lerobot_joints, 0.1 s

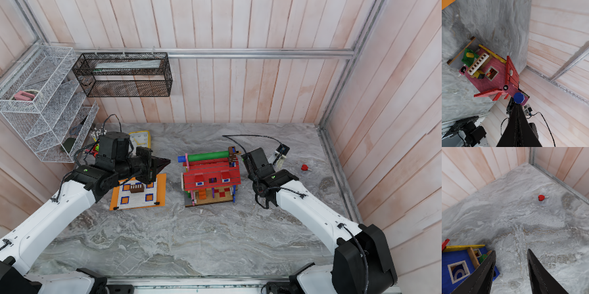R joints 29 78 57 -34 34 53, 340 -231 175, 68 -28 -68, -53 -83 -19, 46. L joints -20 75 62 -25 23 -98, 334 106 251, 56 -63 -54, 63 -11 77, 3. Camera -124 -62 877, 64 -1 -77, -1 -100 0
{"right_j1.pos": 28.9, "right_j2.pos": 78.3, "right_j3.pos": 57.0, "right_j4.pos": -34.1, "right_j5.pos": 34.1, "right_j6.pos": 53.5, "right_grip.pos": 49, "left_j1.pos": -19.8, "left_j2.pos": 74.8, "left_j3.pos": 62.5, "left_j4.pos": -24.6, "left_j5.pos": 23.2, "left_j6.pos": -97.6, "left_grip.pos": 3}

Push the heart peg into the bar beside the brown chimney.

{"right_j1.pos": 22.9, "right_j2.pos": 83.6, "right_j3.pos": 62.1, "right_j4.pos": -39.9, "right_j5.pos": 32.2, "right_j6.pos": 57.6, "right_grip.pos": 49, "left_j1.pos": -19.8, "left_j2.pos": 74.8, "left_j3.pos": 62.5, "left_j4.pos": -24.6, "left_j5.pos": 23.2, "left_j6.pos": -97.6, "left_grip.pos": 3}
